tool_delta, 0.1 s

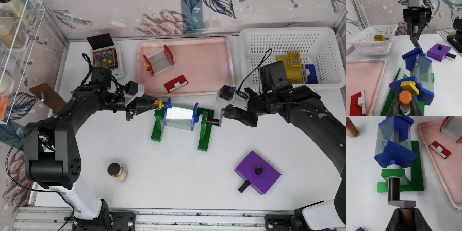R 110 744 331, -68 72 17, 24 0 97, 19. L -121 739 367, 97 23 2, 1 4 -100, 14. Camera 905, -8 91 40, 100 8 0

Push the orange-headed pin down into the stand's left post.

R504498501501502500490 L485500503500499496486
